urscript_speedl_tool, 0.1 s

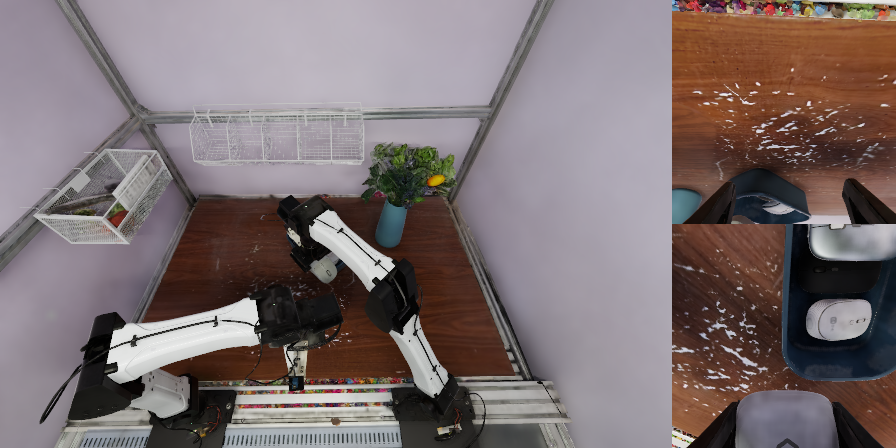R -65 652 391, -1 99 12, 73 -8 68, 61. L -91 654 188, -2 97 24, -100 0 -6, 77. Camera 798, 0 78 63, 100 0 0

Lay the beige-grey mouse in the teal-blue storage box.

speedl(in_tool([0.032, 0.043, 0.022, -0.18, 0.01, -0.67]), a=5) # right
rq_move(151) # right
speedl(in_tool([-0.001, 0.027, -0.002, 0.00, 0.00, 0.00]), a=5) # left
rq_move(31) # left
